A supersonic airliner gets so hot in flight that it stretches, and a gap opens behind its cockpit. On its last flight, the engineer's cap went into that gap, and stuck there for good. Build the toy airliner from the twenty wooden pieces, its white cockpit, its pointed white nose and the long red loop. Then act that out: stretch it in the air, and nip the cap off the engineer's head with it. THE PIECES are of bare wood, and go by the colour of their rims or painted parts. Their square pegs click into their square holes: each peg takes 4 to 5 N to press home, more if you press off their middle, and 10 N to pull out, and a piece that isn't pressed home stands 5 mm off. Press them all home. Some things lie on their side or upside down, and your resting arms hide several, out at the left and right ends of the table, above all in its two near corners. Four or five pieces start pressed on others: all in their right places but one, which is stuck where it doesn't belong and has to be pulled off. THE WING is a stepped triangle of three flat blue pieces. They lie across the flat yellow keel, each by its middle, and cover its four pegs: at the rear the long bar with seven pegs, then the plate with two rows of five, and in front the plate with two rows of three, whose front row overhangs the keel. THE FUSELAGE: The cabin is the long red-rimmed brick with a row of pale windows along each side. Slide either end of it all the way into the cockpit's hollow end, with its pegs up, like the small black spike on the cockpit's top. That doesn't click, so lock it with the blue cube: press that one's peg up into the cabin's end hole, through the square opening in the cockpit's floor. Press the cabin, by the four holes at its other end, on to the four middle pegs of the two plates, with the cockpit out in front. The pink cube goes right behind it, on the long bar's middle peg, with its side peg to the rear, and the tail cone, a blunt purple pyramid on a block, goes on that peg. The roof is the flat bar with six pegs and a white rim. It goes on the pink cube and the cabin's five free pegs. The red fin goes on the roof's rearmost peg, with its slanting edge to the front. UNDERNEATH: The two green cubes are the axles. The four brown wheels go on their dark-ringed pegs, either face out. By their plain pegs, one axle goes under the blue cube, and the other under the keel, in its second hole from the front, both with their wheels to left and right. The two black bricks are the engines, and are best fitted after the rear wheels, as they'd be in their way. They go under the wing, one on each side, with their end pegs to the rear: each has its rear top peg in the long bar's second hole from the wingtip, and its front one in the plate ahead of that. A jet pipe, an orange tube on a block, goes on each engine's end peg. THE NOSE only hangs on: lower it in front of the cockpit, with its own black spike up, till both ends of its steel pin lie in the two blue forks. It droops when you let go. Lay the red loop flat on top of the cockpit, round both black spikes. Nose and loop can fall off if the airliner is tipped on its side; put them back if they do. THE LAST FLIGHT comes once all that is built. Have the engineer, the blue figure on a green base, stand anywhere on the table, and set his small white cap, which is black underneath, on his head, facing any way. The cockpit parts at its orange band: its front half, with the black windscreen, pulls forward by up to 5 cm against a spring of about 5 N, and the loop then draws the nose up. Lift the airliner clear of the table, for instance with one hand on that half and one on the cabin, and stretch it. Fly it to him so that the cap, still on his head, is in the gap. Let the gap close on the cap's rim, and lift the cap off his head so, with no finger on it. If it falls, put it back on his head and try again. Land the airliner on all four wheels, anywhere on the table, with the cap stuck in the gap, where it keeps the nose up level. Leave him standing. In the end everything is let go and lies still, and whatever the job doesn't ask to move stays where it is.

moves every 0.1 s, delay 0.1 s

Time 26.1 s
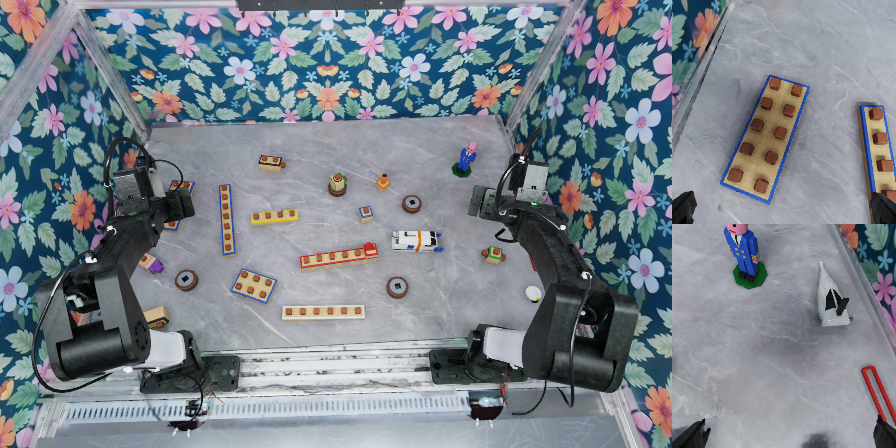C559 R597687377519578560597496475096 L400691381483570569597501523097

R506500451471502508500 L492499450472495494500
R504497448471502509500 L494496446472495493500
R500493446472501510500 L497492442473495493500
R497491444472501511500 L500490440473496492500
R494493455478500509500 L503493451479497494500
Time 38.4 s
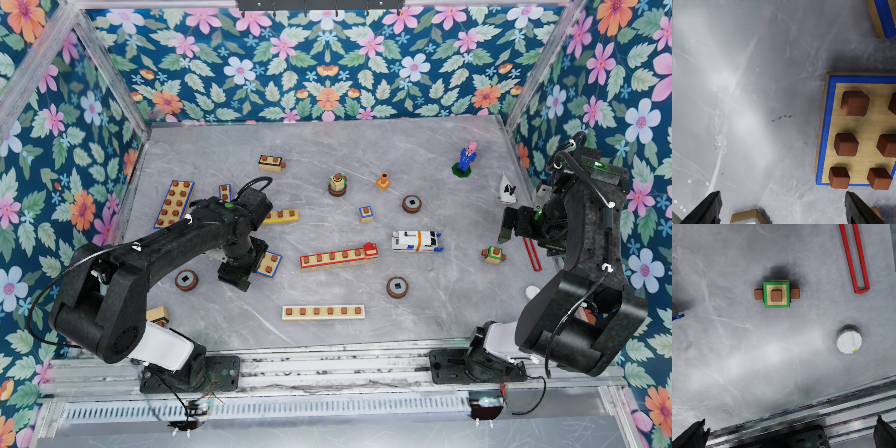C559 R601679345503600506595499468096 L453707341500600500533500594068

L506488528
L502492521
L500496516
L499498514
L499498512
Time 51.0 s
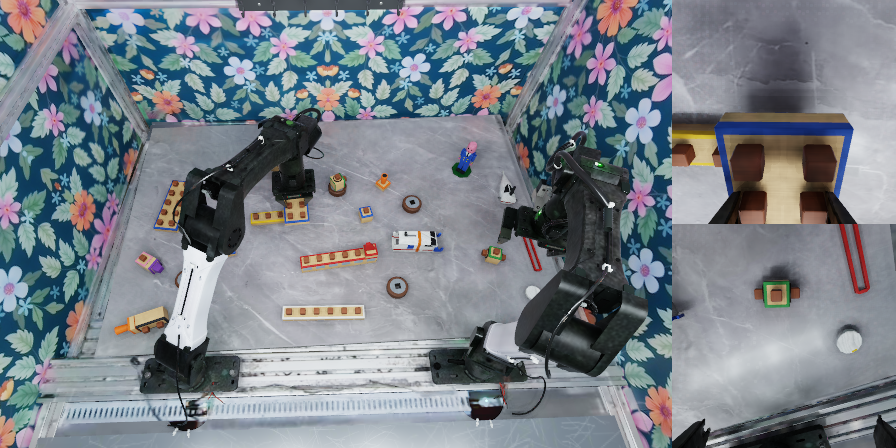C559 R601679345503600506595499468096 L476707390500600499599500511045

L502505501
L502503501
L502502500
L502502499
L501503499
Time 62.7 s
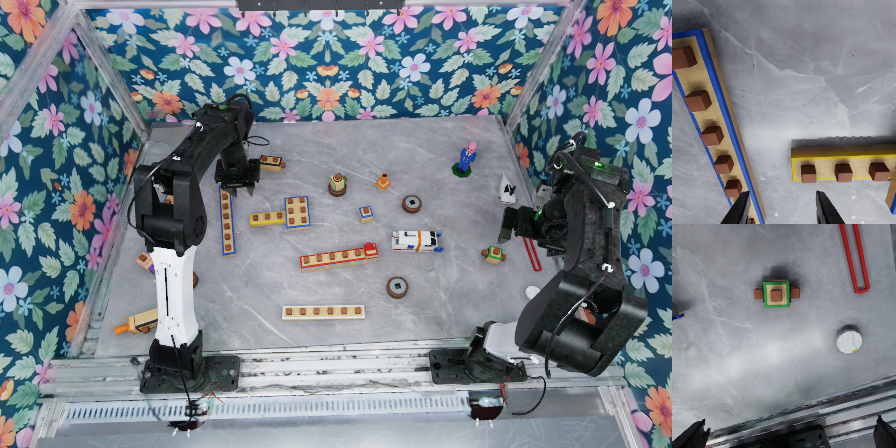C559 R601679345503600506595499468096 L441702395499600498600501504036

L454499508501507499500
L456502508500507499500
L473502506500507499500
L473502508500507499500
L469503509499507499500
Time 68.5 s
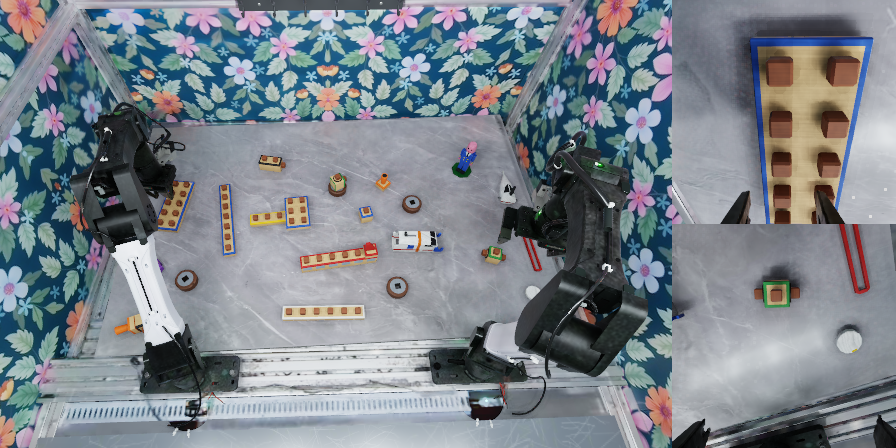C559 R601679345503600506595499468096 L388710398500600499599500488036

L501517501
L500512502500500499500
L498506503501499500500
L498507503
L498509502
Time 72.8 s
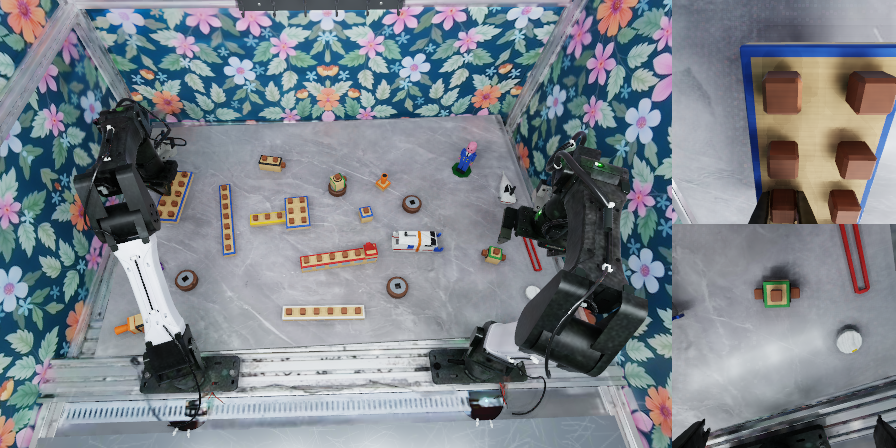C559 R601679345503600506595499468096 L391707399500600499600500492014

L543471489503496500490
L542477491504495500490
L542480494506494500490
L542480496507494501490
L545480496507494500490
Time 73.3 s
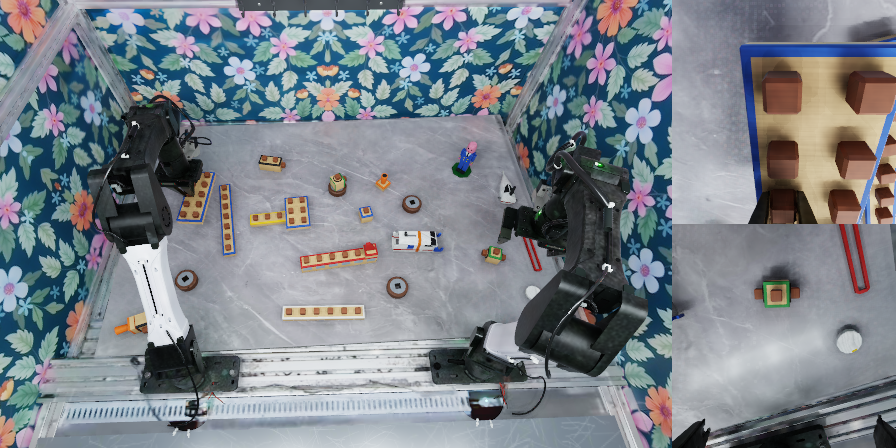C559 R601679345503600506595499468096 L408704396500600497600500495014

L545479495507494500490
L544479494507493500490
L544480493507493500490
L543480493506493500490
L544480493506493500490
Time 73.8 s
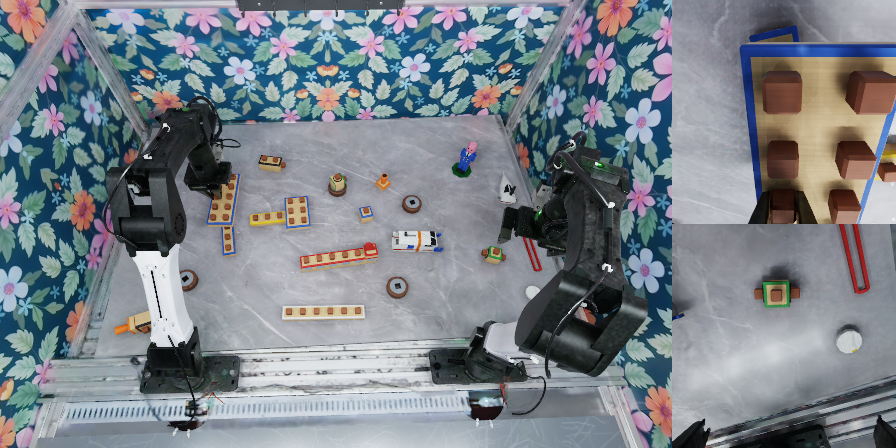C559 R601679345503600506595499468096 L427703393500600498600500500014

L543481493506493499490
L543481491505492499490
L541483490505492499490
L538484490505493499490
L532485490505494499490
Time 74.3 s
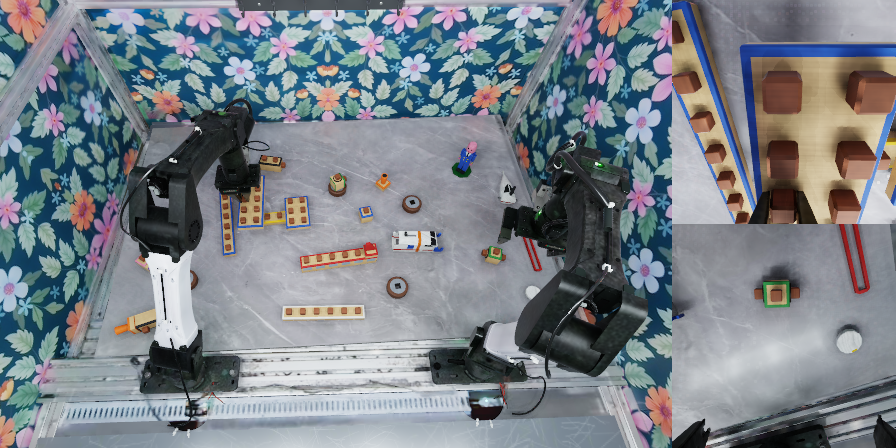C559 R601679345503600506595499468096 L445703391500600499600500506014

L520484493505495499490
L511489495504496500490
L507492496503497500490
L506496495502498500490
L506497495
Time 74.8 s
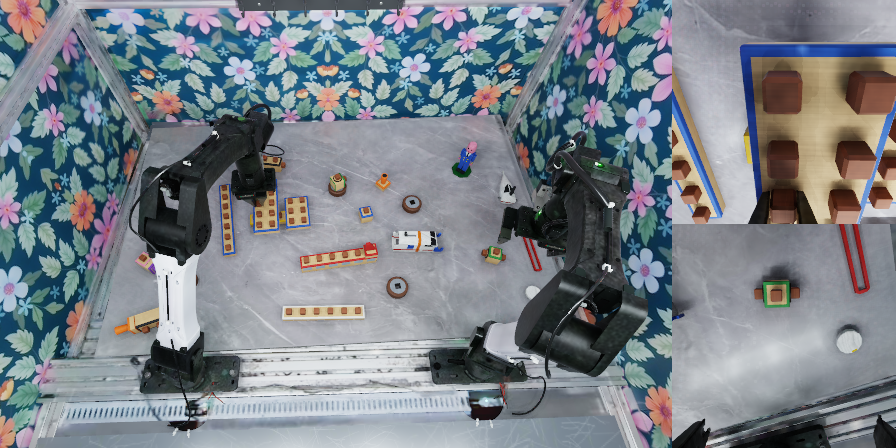C559 R601679345503600506595499468096 L453704388500600498599500510014

L506499495
L506500495
L504500497
L503498498
L502496500
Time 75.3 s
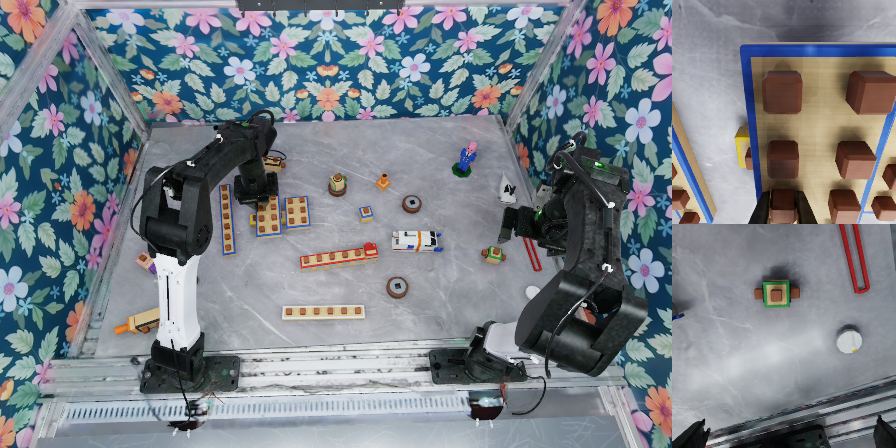C559 R601679345503600506595499468096 L454708387500600497599500512014

L502496500
L502495499
L502495498
L502493498
L502493498
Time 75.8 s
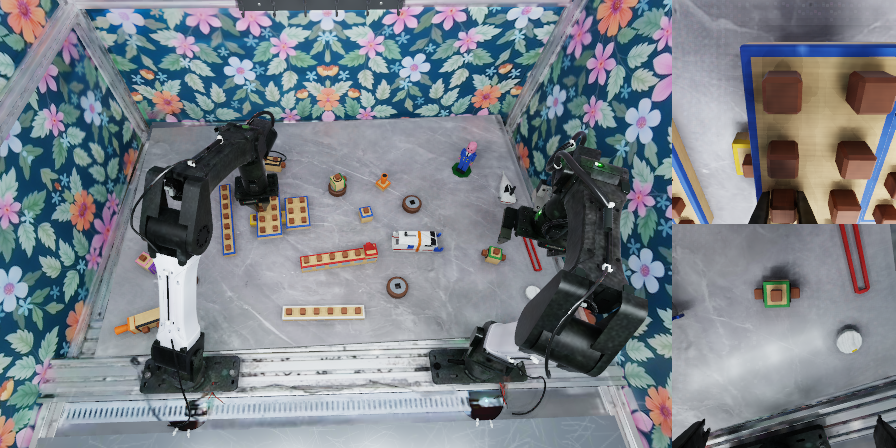C559 R601679345503600506595499468096 L454709388500600498599500512014

L502493498
L502493498
L502493497
L502493497
L502493497
L502493497
L502493497
L501492498
L501490500
L500489502
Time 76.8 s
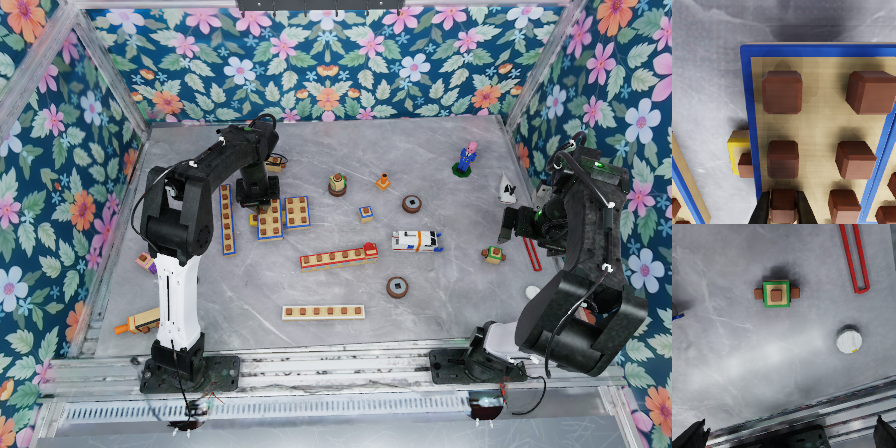C559 R601679345503600506595499468096 L454710386500600497599500511014

L500489502
L500489502
L500489502
L500489501
L500489501
L500490501
L500492501
L500493501
L500494501
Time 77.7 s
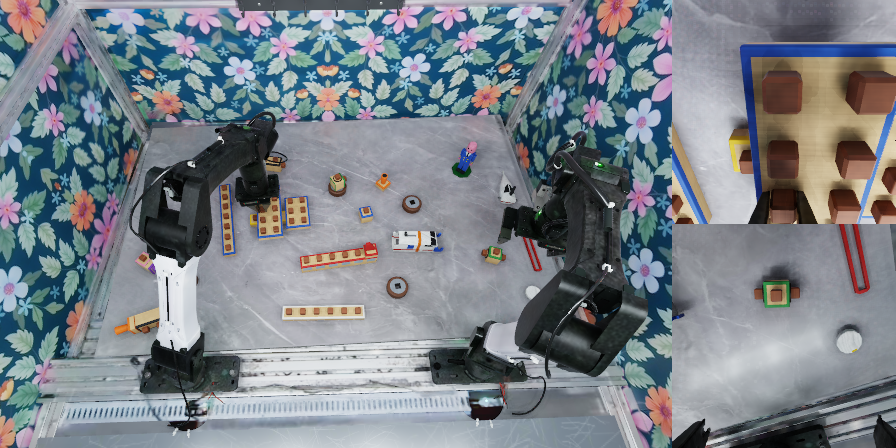C559 R601679345503600506595499468096 L454708387501600499599500511014

L500495500
L500495500
L500495500
L500495500
L502498500500500501490
L504500501
L505503500
L504503501
L502504502
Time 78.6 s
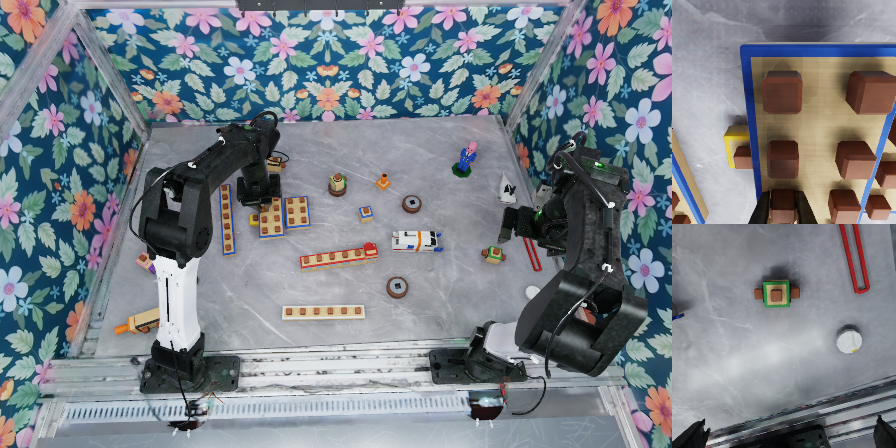C559 R601679345503600506595499468096 L456708386501600499599499511014

L501504503
L501504503
L501505503
L501505503
L501505503
L501505503
L500505503
L500505503
L500505503
L500506502
L500506502
L499506502
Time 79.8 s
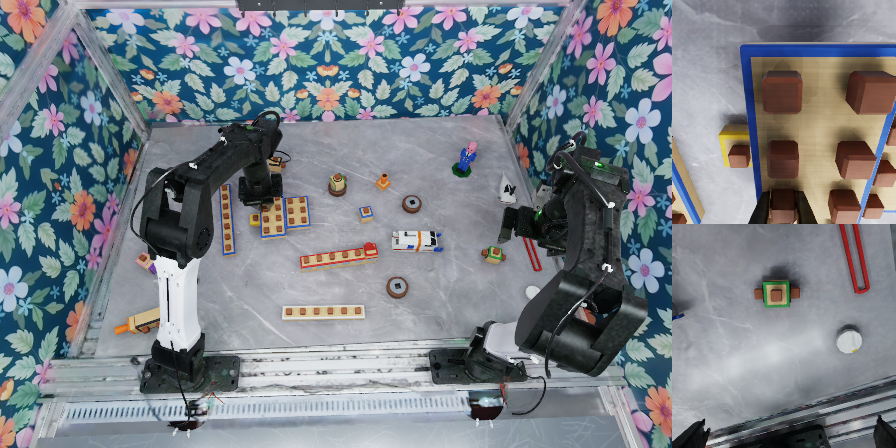C559 R601679345503600506595499468096 L457707387501600500599499511014

L499506502
L499506502
L499506502
L499506502
L499506501
L499506500
L499503500
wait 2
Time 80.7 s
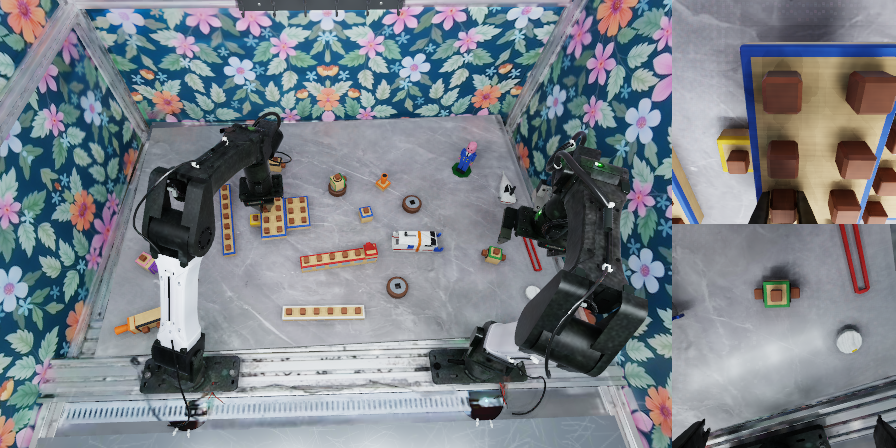C559 R601679345503600506595499468096 L457709387500600499599500511014

L500504500
L500506499499500500490
L499508498498500501490
L499511497497500501490
L499512496496500501490
L499512496496500501490
L499512497496500501490
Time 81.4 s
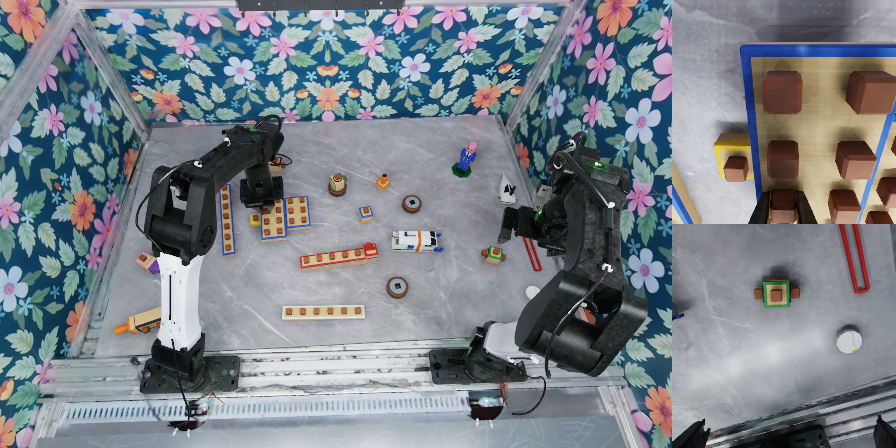C559 R601679345503600506595499468096 L456711387499600497599501511014

L499511496497500501490
L499513496496500501490
L498516495496500501490
L498516495496500501490
L498516495496500501490
L499507497498500501490
L500498499501500500490
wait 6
L499499498
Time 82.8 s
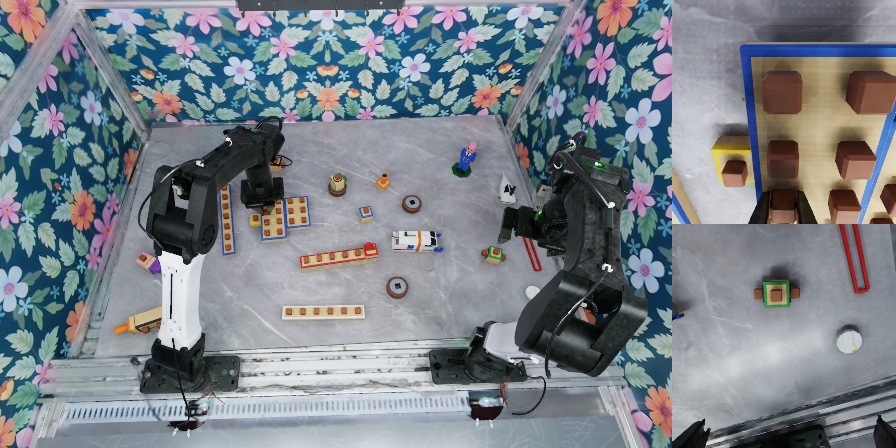C559 R601679345503600506595499468096 L456712387499600497599502511014

L500499498
hold
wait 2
L498508496498500500490
L497516493498500501490
L497516493
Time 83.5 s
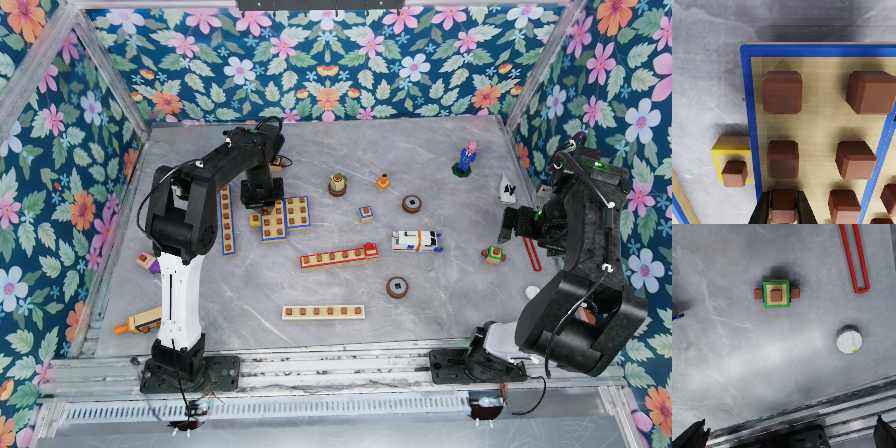C559 R601679345503600506595499468096 L456712387499600498599501512014

L496521491495500502490
L495525489492500503490
L494527487491500504490
L493529486491500504490
L493531485490500504490
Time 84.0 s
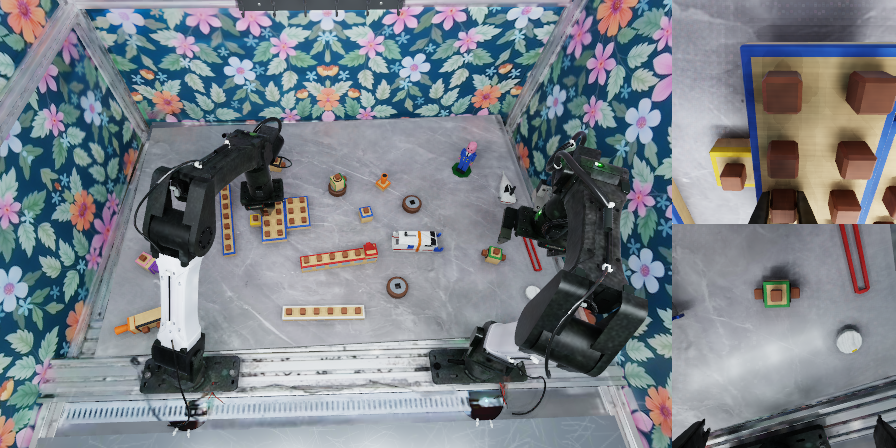C559 R601679345503600506595499468096 L456712387499600500599501512014

L492532483489500505490
L492533482488500505490
L491535480487500505490
L490537479486500506490
L490537479486500506490
L490537479486500506490
L490537479487500506490
L490537479487500506490
L490537479486500506490
L490537479486500506490
L490537479486500506490
L490537479486500506490
L492532483489500505490
L494526486491500504490
L495520490493500503490
L497514494495500502490
L499507497497500501490
L500501500499500500490
L501492501500500499490
L501483503501500499490
L501474502
L501465502
L497453498502502499490
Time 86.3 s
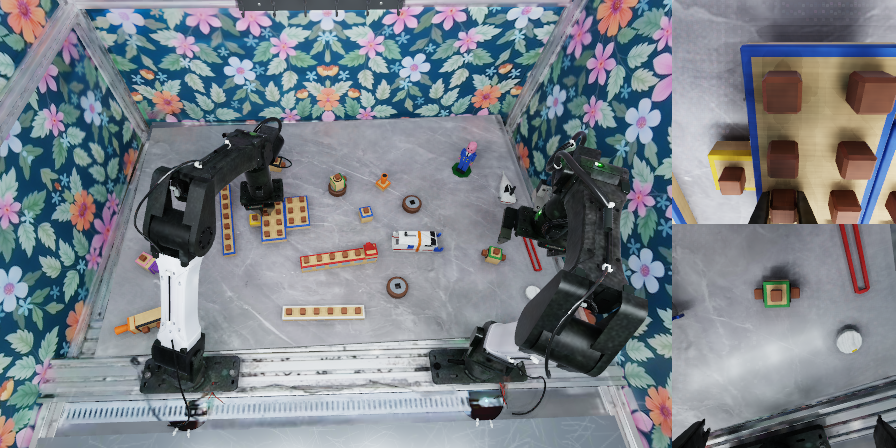C559 R601679345503600506595499468096 L456711387499600499599501512014

L492443492502504499490
L484442476500508500490
L478444465499512501490
L477463458500516501490
L475482456500517501490
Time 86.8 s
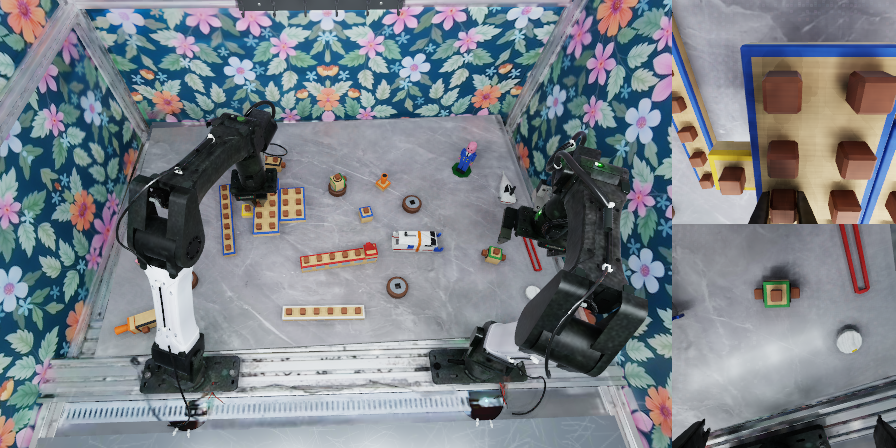C559 R601679345503600506595499468096 L454695381499600502600501504014

L477505461500516501490
L481517471501515500490
L487520482503513499490
L491521490505511498490
L493520495506508498490
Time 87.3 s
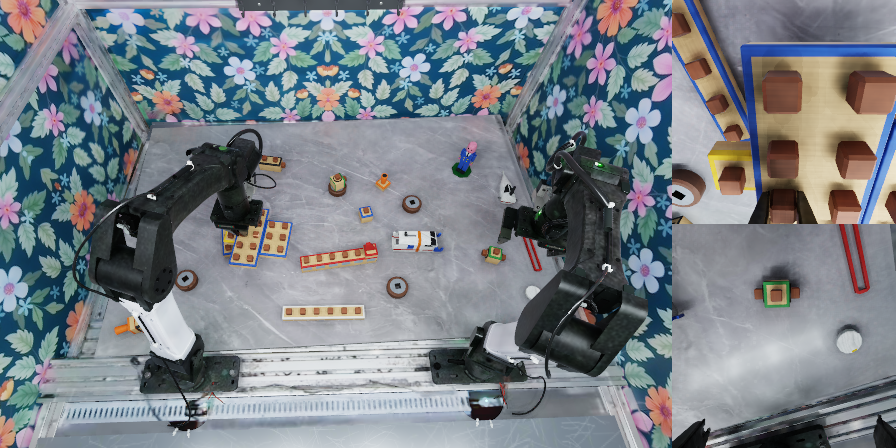C559 R601679345503600506595499468096 L446700363496600498599503487014

L495518498506507497490
L498515502504505497490
L501512505503503497490
L502511505502502497490
L502514504501502497490
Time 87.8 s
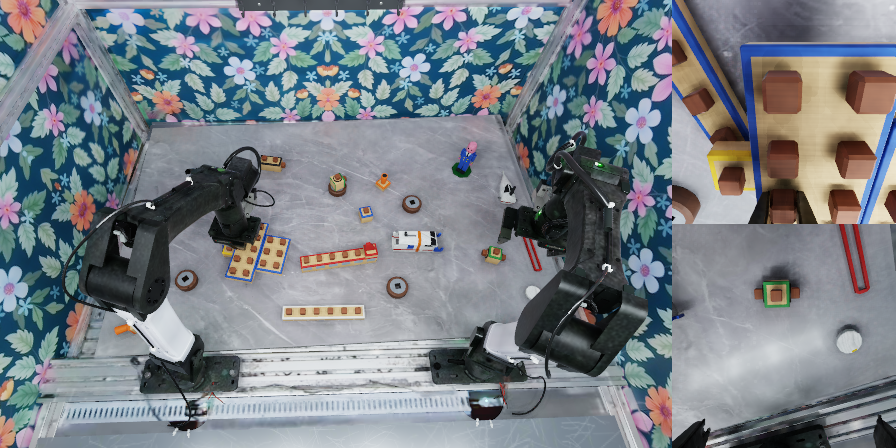C559 R601679345503600506595499468096 L444706358497600500598503482014

L502517503500502498490
L502519504
L502522504
L501523504
L501524503498501498490
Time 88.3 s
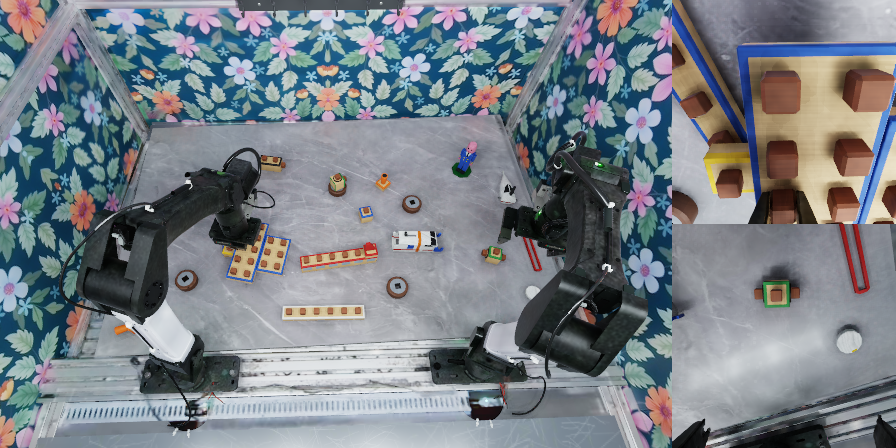C559 R601679345503600506595499468096 L445707359497600502598503481014

L500525503497501498490
L500525503497501498490
L500525503497501498490
L500525503497501498490
L500525503497501499490
L500525503497501499490
L500525503497501498490
L500525503497501498490
L500525503497501498490
L500525503497501498490
L500525503497501498490
L500529503497501498490
L500533503497501498490
L500536503497501499490
L500538503496501499490
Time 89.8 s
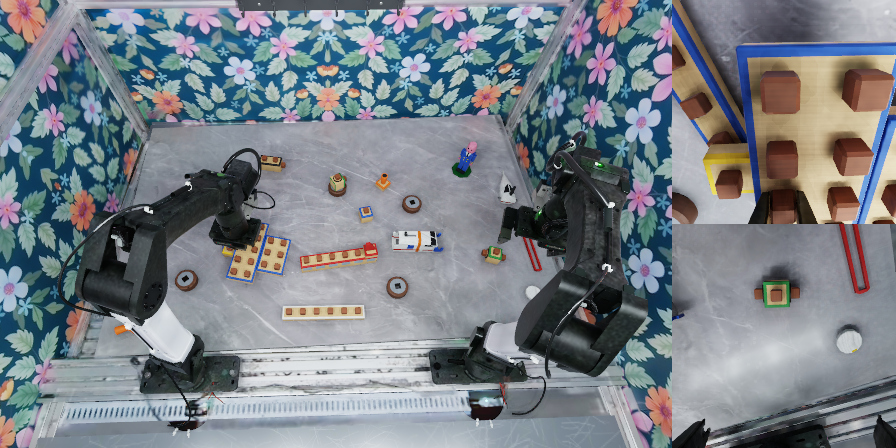C559 R601679345503600506595499468096 L445707359497600503598503481014

L500541503496501499490
L500543503496501498490
L500542504497501498490
L501540506498500498490
L501539506497500498490
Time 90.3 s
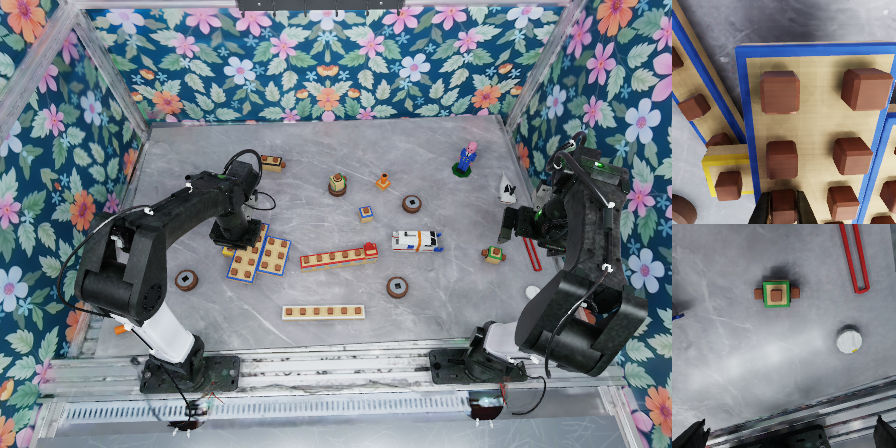C559 R601679345503600506595499468096 L445708359497600504598504480014

L500539506497500498490
L500539506497500497490
L500539506497500497490
L501539506497500497490
L500539506497500497490
L500539506497500497490
L500542506497500497490
L500545506497500497490
L500548506497500497490
L500551506497500497490
L500551506497500498490
L500551506497500498490
L500551506497501497490
L500551506496500497490
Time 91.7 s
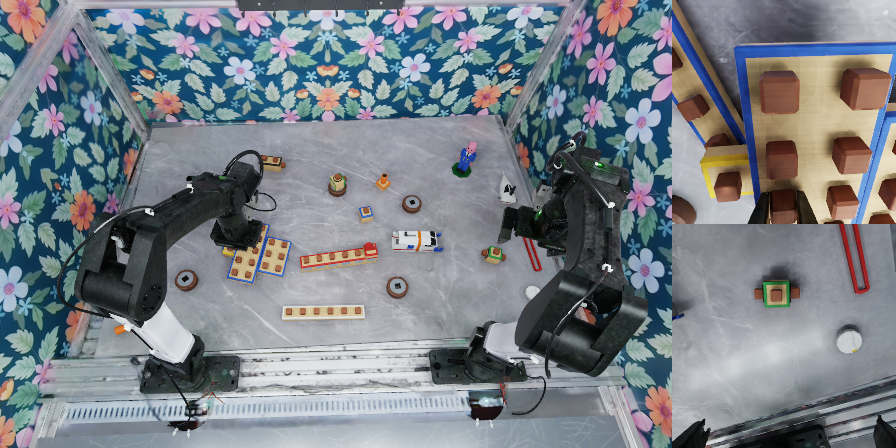C559 R601679345503600506595499468096 L445708358496600505598505481014

L500551506496500497490
L500551506496500497490
L500551506496500497490
L500551506496500497490
L500551506496500497490
L500500500500500500490
hold
L499504498
L499506497
L500506497
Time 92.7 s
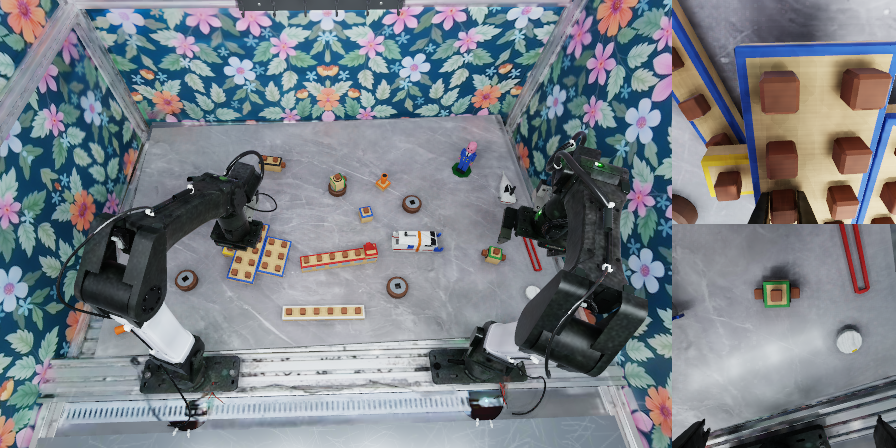C559 R601679345503600506595499468096 L445708358495600506598506480014

L500509497
L500512497
L500515497
L500518497497500499490
L499521497497499499490
L499522497496499499490
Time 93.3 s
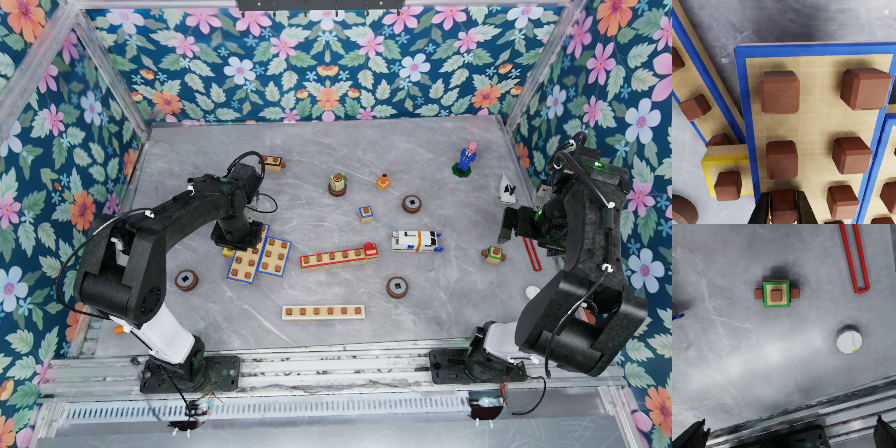C559 R601679345503600506595499468096 L445708358495600507598507480014

L499522498496499499490
L499522498495499499490
L499522498495500499490
L499522498495500499490
L499522497495500499490
L499522497495500499490
L499522498495499499490
L499522498495499499490
L499514497496500499522
L500506497497500499522
